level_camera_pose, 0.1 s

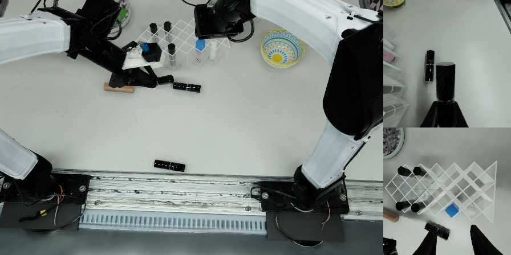R 42 563 483, -26 89 37, 95 18 24, 44. L -93 613 374, 70 71 -10, -16 2 -99, 19. Camera 699, 1 92 38, 100 -1 0
R510641371474589537595518524044 L477653343570571490484502401019

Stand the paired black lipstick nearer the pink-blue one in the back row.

R506634368458582538589530533048 L480647352582557492488504401006
